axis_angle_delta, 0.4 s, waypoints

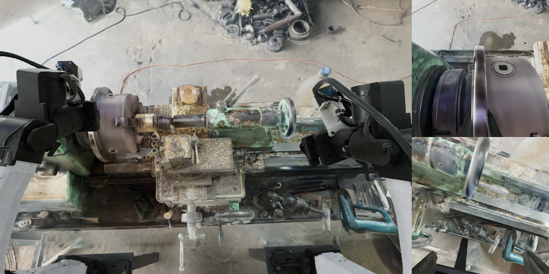R 277 -290 1233, 43 4 -90, 29 -95 9, 84. L 380 253 1229, 62 -1 -78, 0 -100 1, 13. Camera 70 -24 1766, 39 -1 -92, -4 -100 -1

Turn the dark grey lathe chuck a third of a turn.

right position: -1.5 8.1 -1.6; rotation: -0.51 -0.08 0.85 30.2; gripper: 7.4
left position: -5.1 0.3 -1.9; rotation: 0.04 -1.00 0.02 24.9; gripper: 0.0
